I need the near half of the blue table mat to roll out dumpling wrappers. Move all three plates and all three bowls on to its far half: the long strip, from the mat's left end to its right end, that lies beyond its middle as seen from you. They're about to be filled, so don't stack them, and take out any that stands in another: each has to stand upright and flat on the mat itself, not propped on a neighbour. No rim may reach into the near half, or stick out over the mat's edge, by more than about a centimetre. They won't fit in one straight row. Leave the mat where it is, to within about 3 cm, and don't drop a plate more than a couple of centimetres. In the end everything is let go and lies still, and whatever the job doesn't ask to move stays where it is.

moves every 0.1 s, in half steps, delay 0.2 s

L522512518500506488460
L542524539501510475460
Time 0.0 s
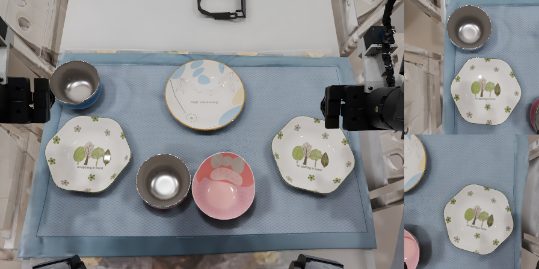C567 R570638322498587549600501503094 L437637324501587549600500499093

L545526540501510473464
L552540545494510471484
L556546546491510467492
L558550544490510467500
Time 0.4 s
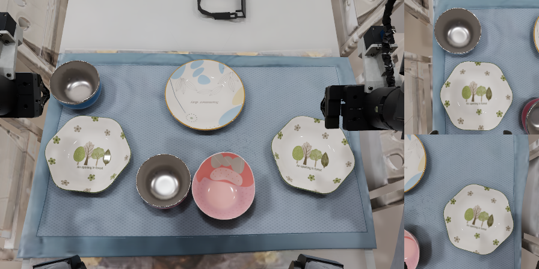C567 R570638322498587549600501503094 L441640329510587548599491495039

L558558544487508466500
L559558543485508464500
L559554541487508464500
L561556541485508464500
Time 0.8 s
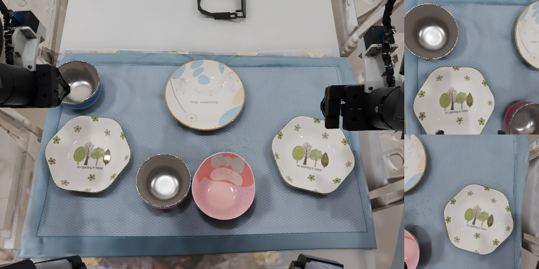C567 R570638322498587549600501503094 L448649336524588541597477492038

L563560541482508463500
L560554537485508464500
L560558537482508463500
L562560537482508463500
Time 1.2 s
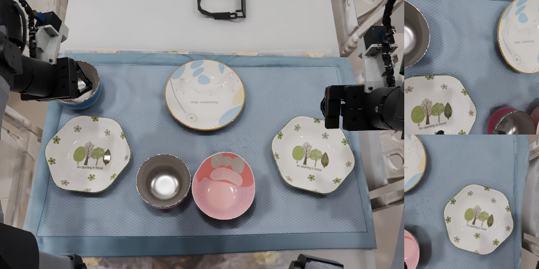C567 R570638322498587549600501503094 L455659343539587532592462491038

L562554535482508463500
L562556535480508463500
L562556535480508463500
L560550533480508463500
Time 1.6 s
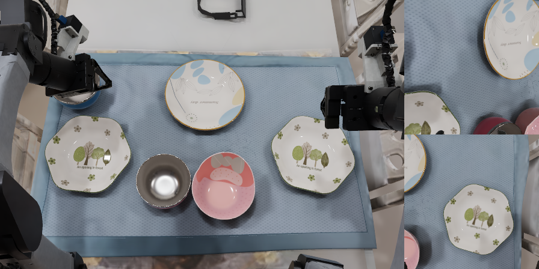C567 R570638322498587549600501503094 L462669349552582523585449492038

L560544537482508463500
L561540541484508462500
L559536539485508464500
L558538535485508464500
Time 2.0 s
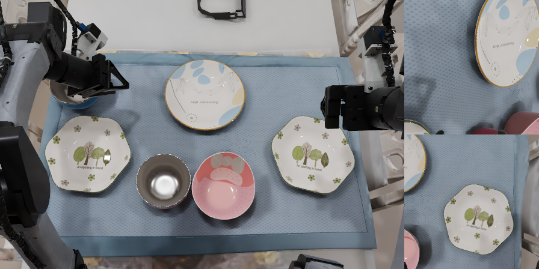C567 R570638322498587549600501503094 L469680355564576512577436495038

L552532528486506468500
L547526523486504470500
L540516519487504474500
L534510516489504478500
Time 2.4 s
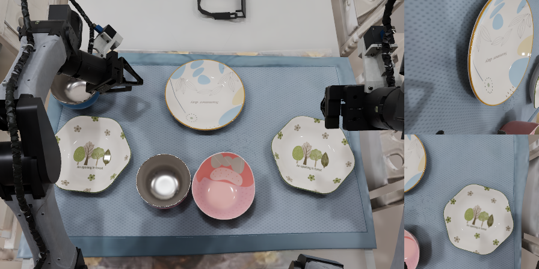C567 R570638322498587549600501503094 L475689361573568506568427497038

L529508511490502480500
L527506505488502482500
L525506501489502484500
L525506503489504484500
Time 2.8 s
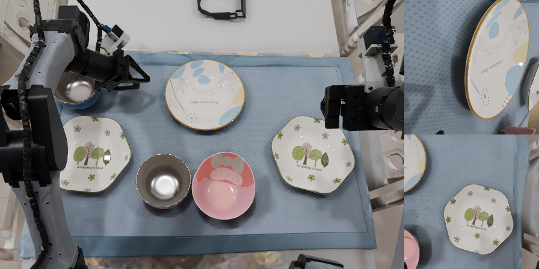C567 R570638322498587549600501503094 L477692364577564504564423497038

L523506502489502486500
L522508500487502486500
L521506494487502486500
L519502494489502488500
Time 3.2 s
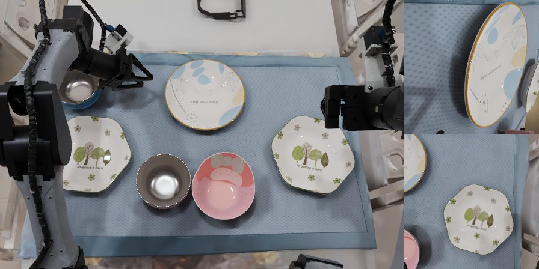C567 R570638322498587549600501503094 L479694366578562503562422497038

L517498491489502488500
L515496491490502490500
L514496489490502490500
L514496489490502490500
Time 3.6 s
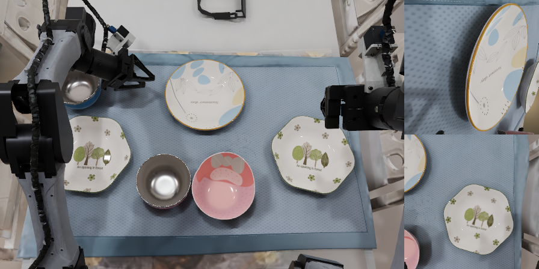C567 R570638322498587549600501503094 L480694367579561502561421497038

L512498487490502492500
L508498490493502495500
L503498495
hold
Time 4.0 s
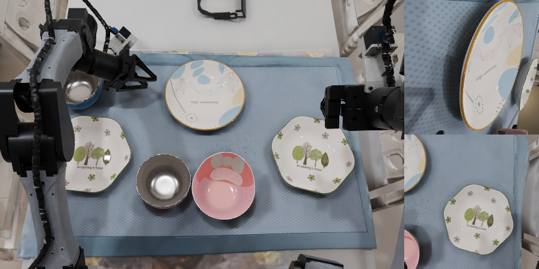C567 R570638322498587549600501503094 L481694366581558499558419500038

hold
hold
hold
hold
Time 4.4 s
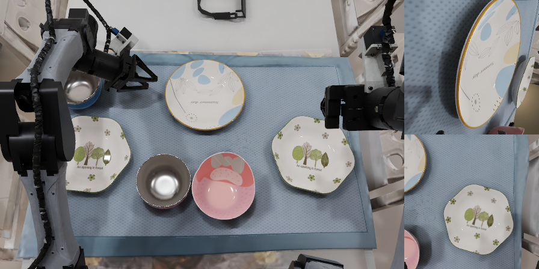C567 R570638322498587549600501503094 L482694365582558499558418501038

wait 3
L508510509506498501500
L516522517512500500500
L531536512510500500500
L539542502
L534538497
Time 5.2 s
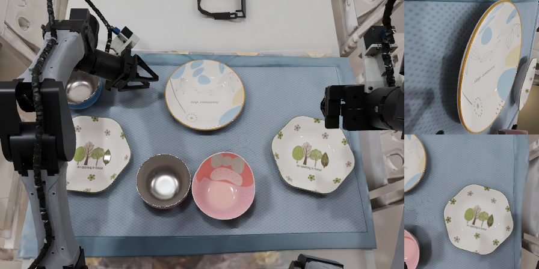C567 R570638322498587549600501503094 L483695367582558501558418496038

L529530500498496500500
L524520506
L521520504
L514518499
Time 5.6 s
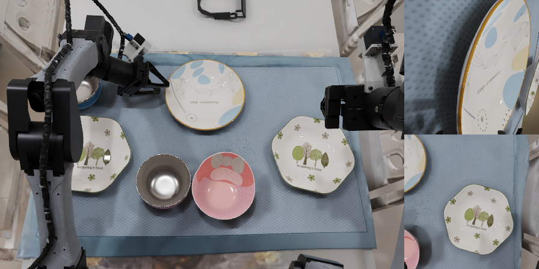C567 R570638322498587549600501503094 L489700366582557500557418496038

L514516497496496501500
L512514498
L514516497
L511516494
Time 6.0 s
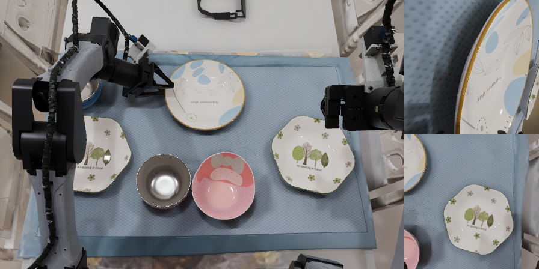C567 R570638322498587549600501503094 L491702366582557500557418497038

L511516494494498501500
L511516494494498501500
L507514495494498501500
L506512497
